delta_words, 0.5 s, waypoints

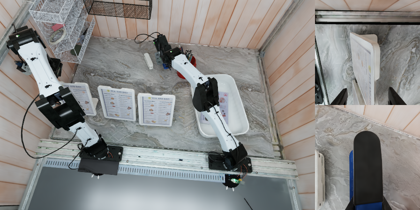R 54 834 747, 0 71 70, 97 -17 18, 28. L -418 668 459, -11 99 8, 9 -7 99, 49. Camera 921, 2 89 46, 100 -2 0

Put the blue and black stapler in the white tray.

R down 1 near 1 tipaway 0 close 28 L right 3 down 1 near 3 tipnear 1 tipright 1 open 1
